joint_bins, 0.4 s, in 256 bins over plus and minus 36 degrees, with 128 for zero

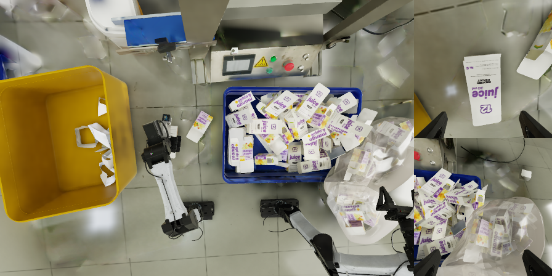R joints -66 89 123 -88 -37 -55, 218 -459 415, 75 -18 -64, -6 -98 20, 95. L joints 19 112 97 -70 3 26, 371 338 126, 8 -2 -100, -14 -99 1, 84. Camera 476 221 1063, -11 -6 -99, 0 -100 6

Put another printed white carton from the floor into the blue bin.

128 128 128 128 128 128 255 126 133 108 153 127 118 229
